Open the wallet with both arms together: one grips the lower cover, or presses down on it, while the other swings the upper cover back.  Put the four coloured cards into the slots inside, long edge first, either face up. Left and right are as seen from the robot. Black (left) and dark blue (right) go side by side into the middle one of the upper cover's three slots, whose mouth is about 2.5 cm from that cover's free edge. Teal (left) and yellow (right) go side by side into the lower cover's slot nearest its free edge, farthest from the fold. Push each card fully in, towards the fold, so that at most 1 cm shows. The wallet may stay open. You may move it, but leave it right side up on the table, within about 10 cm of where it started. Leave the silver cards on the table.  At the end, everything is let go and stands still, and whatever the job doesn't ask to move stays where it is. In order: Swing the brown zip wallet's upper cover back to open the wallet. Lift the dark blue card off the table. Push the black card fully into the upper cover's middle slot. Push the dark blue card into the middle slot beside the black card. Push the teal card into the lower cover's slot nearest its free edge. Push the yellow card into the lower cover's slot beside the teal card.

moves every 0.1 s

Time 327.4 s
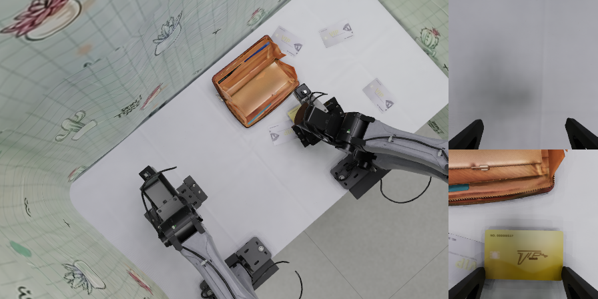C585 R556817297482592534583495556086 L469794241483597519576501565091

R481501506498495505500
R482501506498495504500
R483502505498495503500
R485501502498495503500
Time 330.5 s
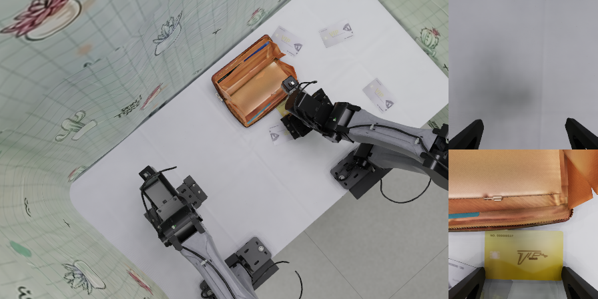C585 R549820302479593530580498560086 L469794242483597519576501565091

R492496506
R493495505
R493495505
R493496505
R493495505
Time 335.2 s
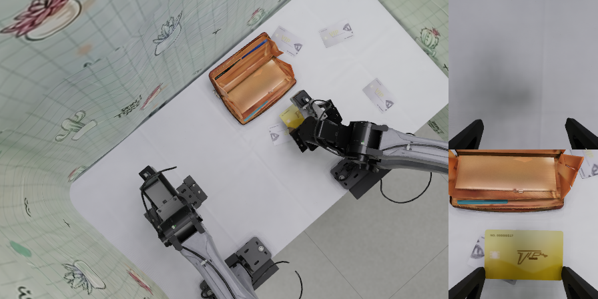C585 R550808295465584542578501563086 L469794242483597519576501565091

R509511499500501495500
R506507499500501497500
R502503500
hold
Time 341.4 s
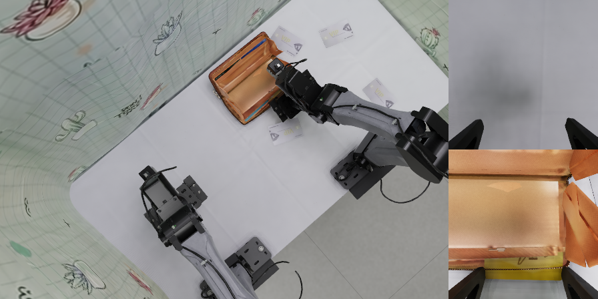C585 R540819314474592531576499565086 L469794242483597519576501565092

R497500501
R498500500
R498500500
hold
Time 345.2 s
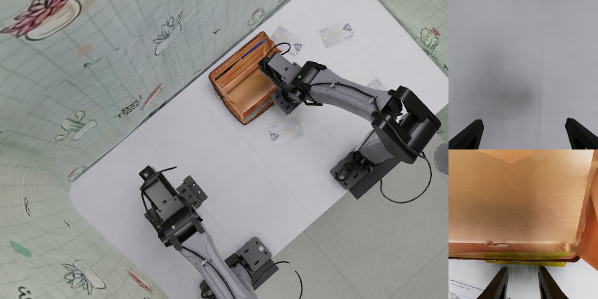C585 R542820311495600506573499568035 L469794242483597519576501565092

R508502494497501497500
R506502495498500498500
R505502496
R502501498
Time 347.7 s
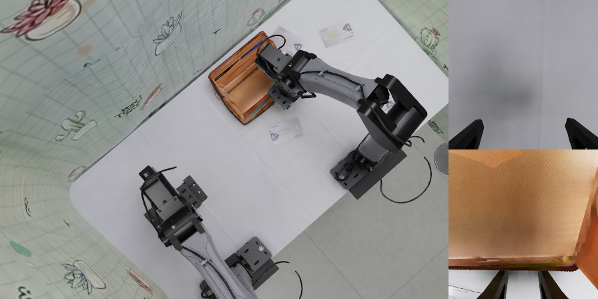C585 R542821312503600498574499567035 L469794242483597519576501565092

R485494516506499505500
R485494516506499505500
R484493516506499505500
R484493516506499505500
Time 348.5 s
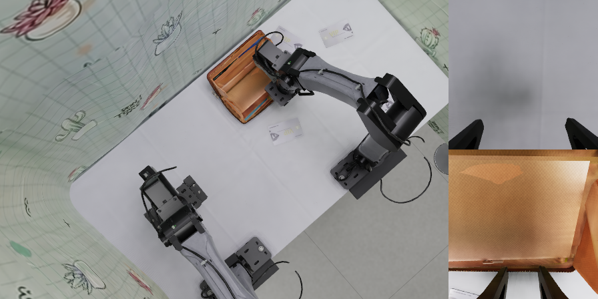C585 R539820315500600501573500568035 L469794242483597519576501565092

R494497507503499502500
R495497505
R498498503
hold
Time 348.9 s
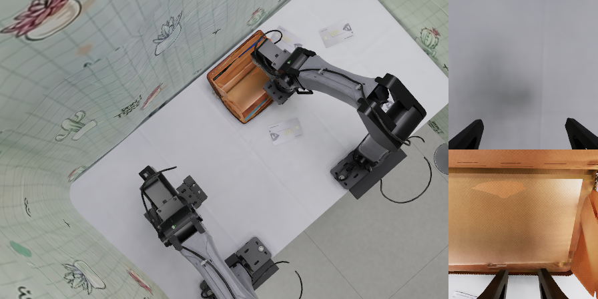C585 R538819316498600502573500568035 L469794242483597519576501565092

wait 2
R503498497
R506496494
R509491491
R513486488
R515483485502501502500
R518484482503501502500
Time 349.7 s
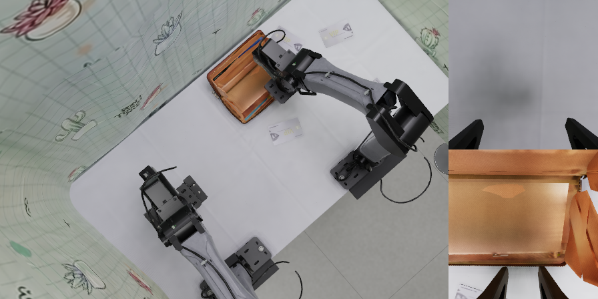C585 R538815316494600507573500568035 L469794242483597519576501565092

R519490479507501507500
R516493480512500512500
R511495482517500517500
R502493489520501521500
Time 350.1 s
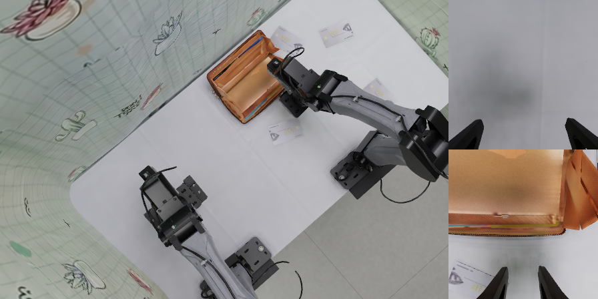C585 R545813309483597518571500570035 L469794242483597519576501565092

R497492494521502522500
R495492496520502522500
R495492499516503518500
R495493501513503515500
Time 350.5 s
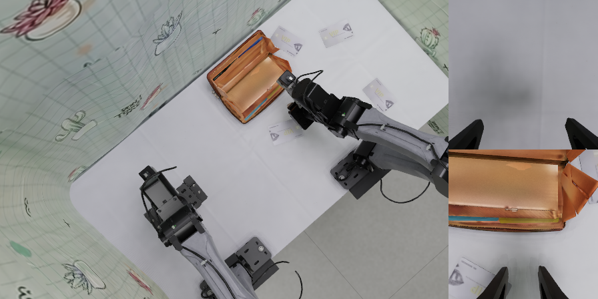C585 R545812307466588534570499571035 L469794242483597519576501565092

R494495503508503510500
R496497502505503507500
R497499501502503505500
R498500500501502504500
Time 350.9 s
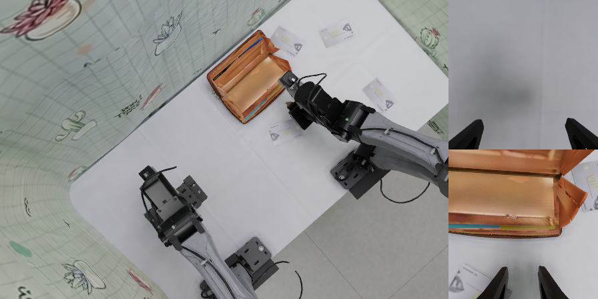C585 R544810308463584539571499570035 L469794242483597519576501565092

R499501498501502504500
R499501498501502504500
R499500498500502503500
hold
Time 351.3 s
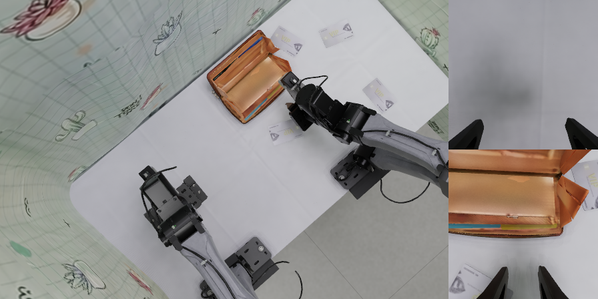C585 R544811308462583540572500569035 L469794242483597519576501565092

hold
hold
hold
hold
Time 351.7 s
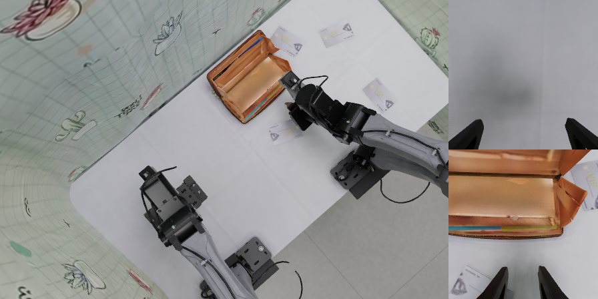C585 R543811308461583540573501569035 L469794242483597519576501565092

R501503501496500496500
R501506501492500492500
R501510501486501486500
R500511501481500482500
R503513499478501480500
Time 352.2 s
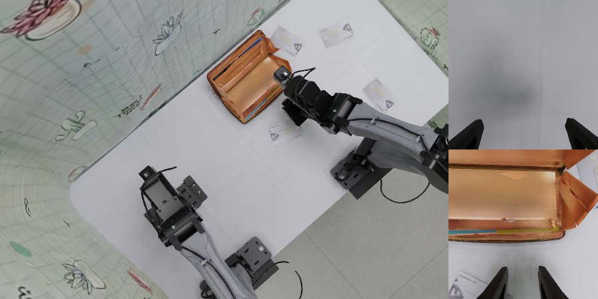C585 R542813310473591533574498567035 L469794242483597519576501565092

R507515495476500480500
R509514492476500480500
R511515490476500480500
R511512489479499483500
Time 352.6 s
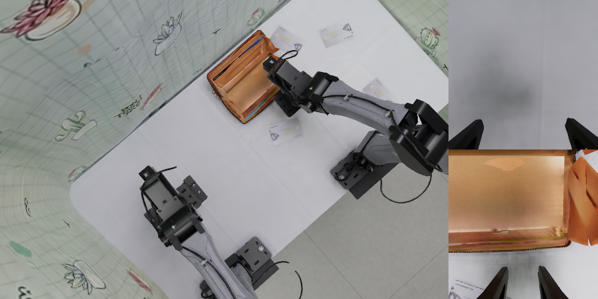C585 R541817312489598517575497566035 L469794242483597519576501565092

R511509490483499487500
R510507491487498491500
R506506493489498493500
R504506495491498495500
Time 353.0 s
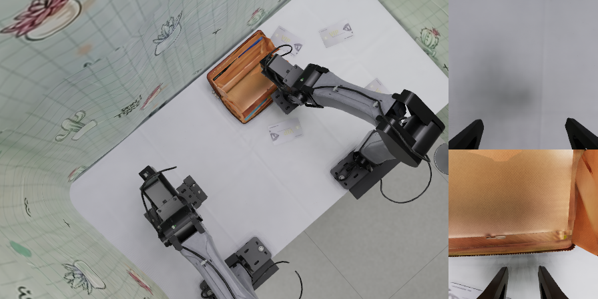C585 R541819312494599511576497565035 L469794242483597519576501565092

R502506497492498496500
R501505498492498496500
R500505499493498496500
R500504498493498497500
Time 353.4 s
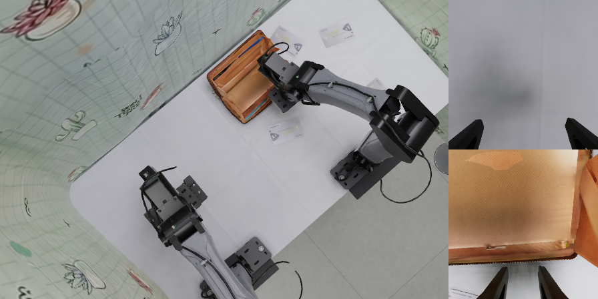C585 R540820313496599510576497565035 L469794242483597519576501565092

R503503496493498497500
R504503495493498497500
R504503495493498497500
R504503495493498497500
R504503495493498497500
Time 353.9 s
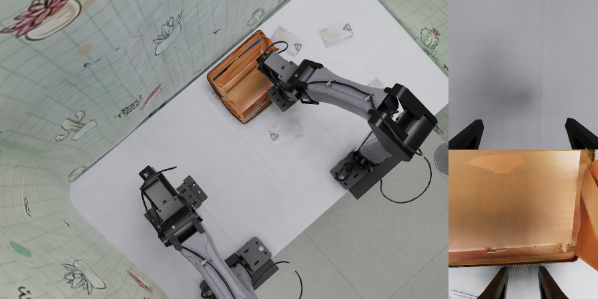C585 R540820313496600509576498566035 L469794242483597519576501565092

R505502494494498497500
R505501494495498498500
R505501495497499498500
R503501497
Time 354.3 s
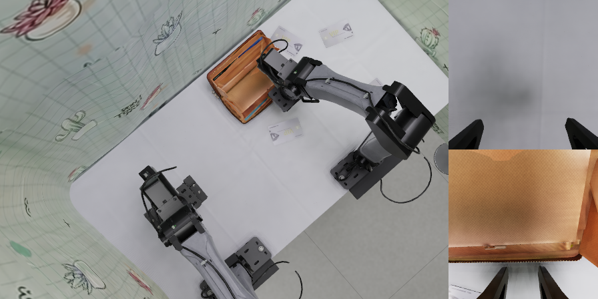C585 R541820312497600504574499567035 L469794242483597519576501565092

hold
hold
R498500502
R495500505
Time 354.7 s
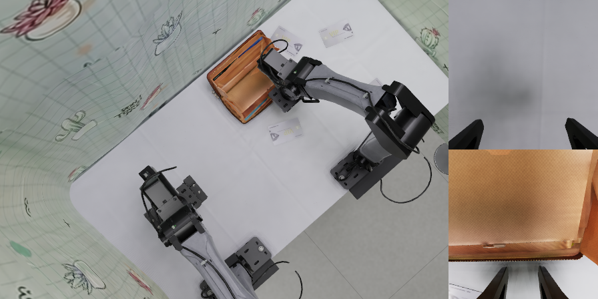C585 R541820312498600503574499567035 L469794242483597519576501565092

R494500506
R494499507
R494499507
R494500507
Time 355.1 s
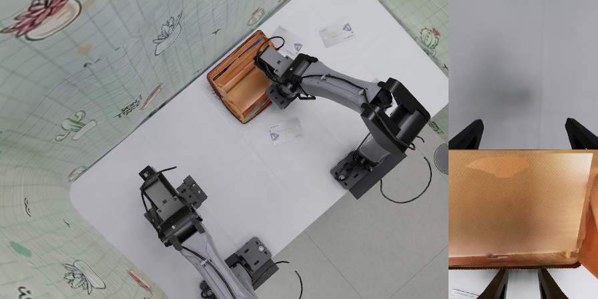C585 R539820314498600504574499567035 L469794242483597519576501565092

R495500507
R496500507
R497500506
R497500505
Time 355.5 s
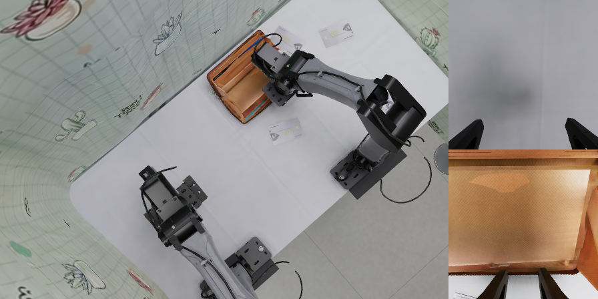C585 R538820315499600503574499567035 L469794242483597519576501565092

R497500505
R496499506
R495499507
R495499508
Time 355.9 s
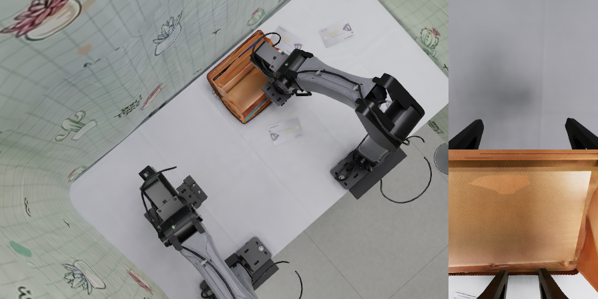C585 R538820315499600502574499567035 L469794242483597519576501565092

R495499508
R495499508502501502500
R495499508503501502500
R495498508503500502500
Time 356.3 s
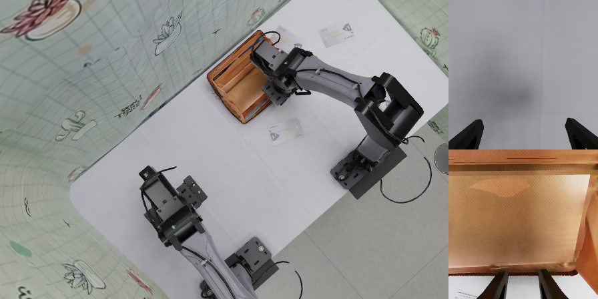C585 R537820315499600501574499567035 L469794242483597519576501565092

R495498507503500502500
R495498507503500502500
R495498507503501502500
R495498507503501502500
R495498507503501502500
R495498507503501502500
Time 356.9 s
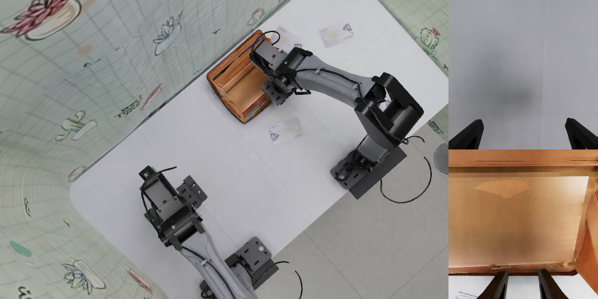C585 R537820316499600502574500567035 L469794242483597519576501565092

R496499506
R496499504
R497500504
R497500503
R497500503
R498500503
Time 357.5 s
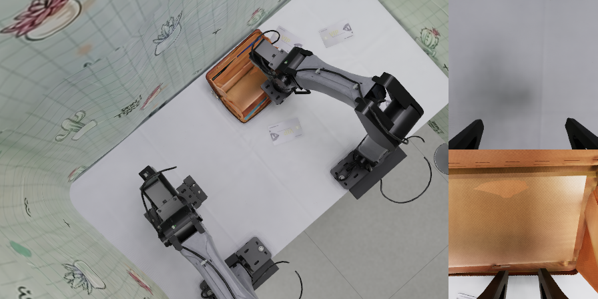C585 R537819316498600502574500567035 L469794242483597519576501565092

R498500502
R499500502
hold
hold
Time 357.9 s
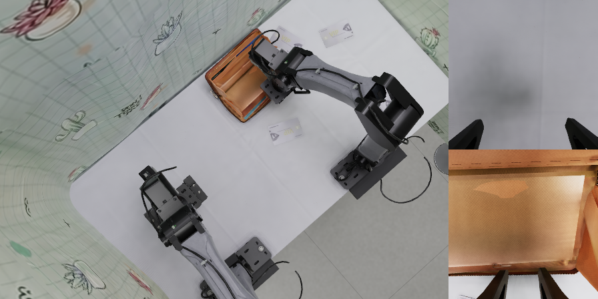C585 R536819317497600503574500567035 L469794242483597519576501565092

hold
R504498497
R506496494
R510490490
R513485487
R516482484502500501500
R518483482503499503500
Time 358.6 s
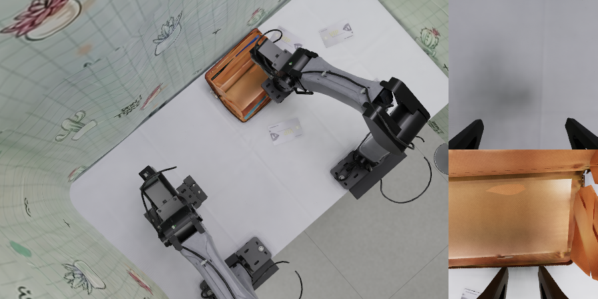C585 R536815317493600507574500567035 L469794242483597519576501565092

R520488480508499507500
R518493481513498511500
R513494484517497516500
R506493488520496519500
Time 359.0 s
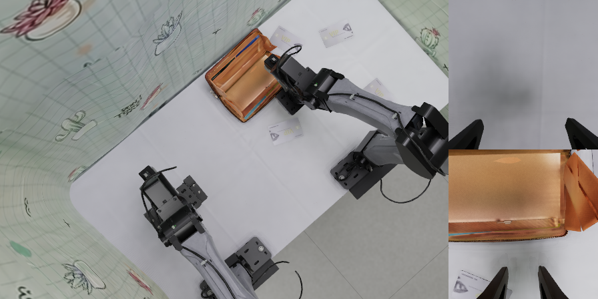C585 R542813312482596519573501568035 L469794242483597519576501565092

R502493492520497519500
R501493493520497519500
R499494496516497515500
R499495497513498512500
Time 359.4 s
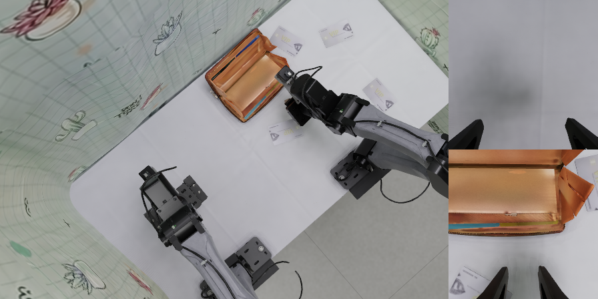C585 R543811310465587535572501570035 L469794242483597519576501565092

R498497499508499507500
R499500498505499504500
R501501498503499502500
R502503496
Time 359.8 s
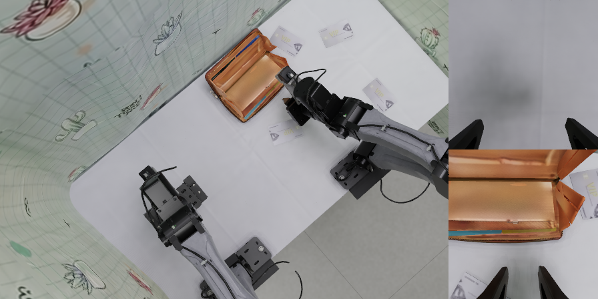C585 R542810311461583539572501570035 L469794242483597519576501565092

R503504495
R503504495
R502502496
R501501497
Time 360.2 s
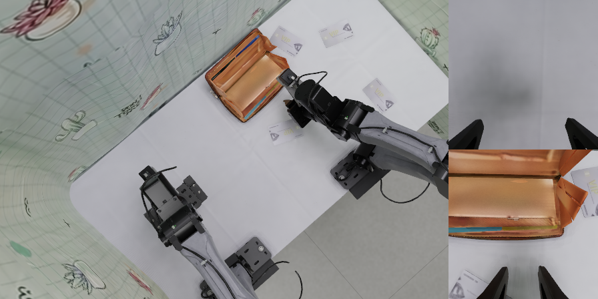C585 R542810310460583540571501570035 L469794242483597519576501565092

hold
hold
hold
hold
hold
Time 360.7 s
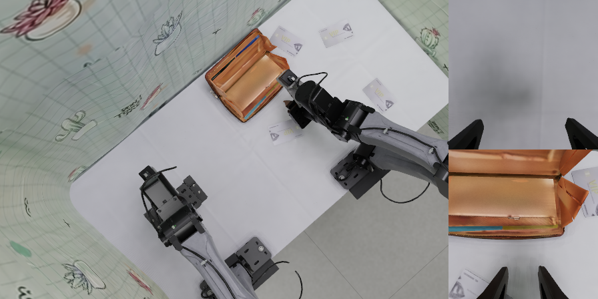C585 R542810309460583540571500571035 L469794241483597519576501565092

R501491499500500500513
R502481498500500500513
R505470496499500499539
R506461494499500499533
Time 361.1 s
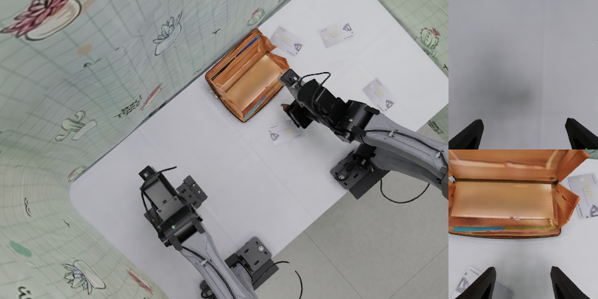C585 R542805309458581541570501571071 L469794241483597519576501565092

R507465494498500498530
R509476492497500497513
R510491493496501495507
R508497494496501495500
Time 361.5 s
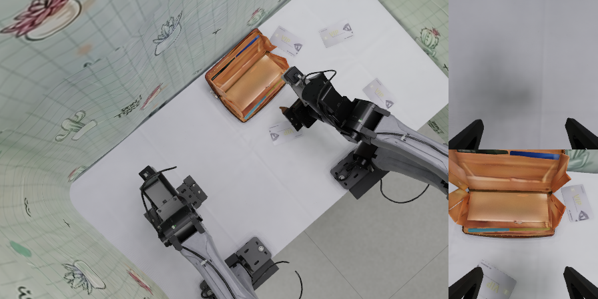C585 R543798308458581541570501571091 L469794241483597519576501565092

R505497497497501497500
R503494499
R501493500
R501493500
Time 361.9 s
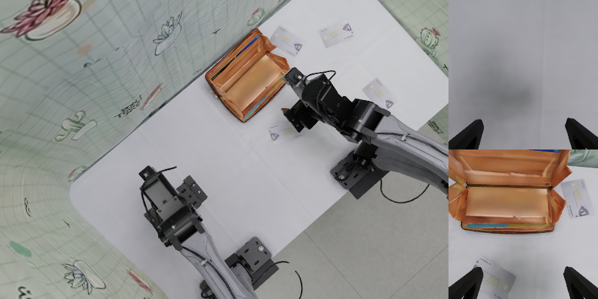C585 R544798307459582540570501571092 L469794241483597519576501565092

R501494500
R502499500
R502501499
hold
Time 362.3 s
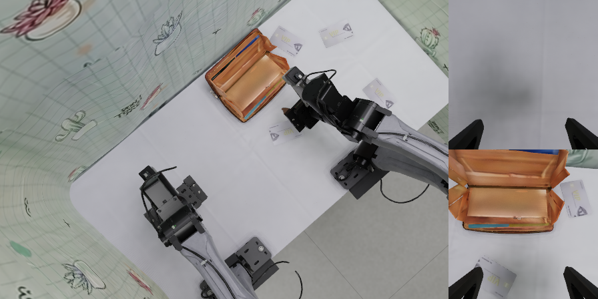C585 R544797307460583539571501571092 L469794241483597519576501565092

hold
hold
hold
hold
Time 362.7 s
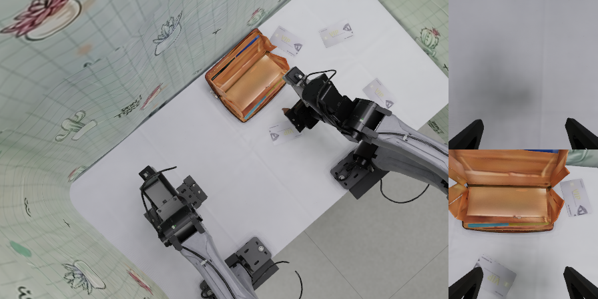C585 R545797307460583539571501571092 L469794241483597519576501565092

hold
hold
hold
hold
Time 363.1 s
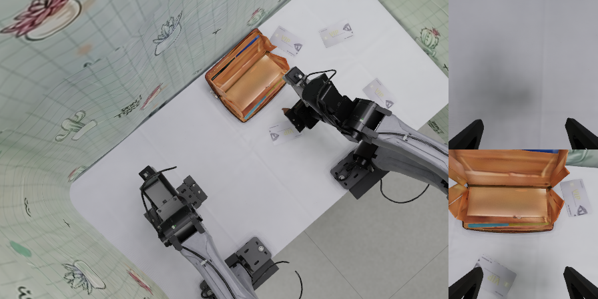C585 R544797307460583539571501571092 L469794241483597519576501565092

hold
hold
hold
hold
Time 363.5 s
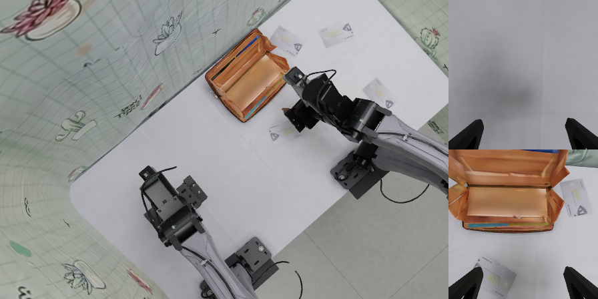C585 R544797307460583539571501571092 L469794241483597519576501565092

done
